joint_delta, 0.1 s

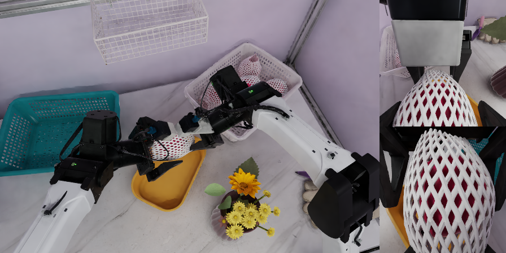R joints 16 125 112 -59 -54 -78, 424 -43 171, -4 83 -56, 98 15 15, 53. L joints -23 111 90 -24 47 43, 407 -3 203, 16 -87 -47, -99 -11 -12, 96. Camera 155 13 759, 46 -12 -88, -25 -97 0

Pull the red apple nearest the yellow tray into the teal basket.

R500500500500500500490 L499506502520480490492
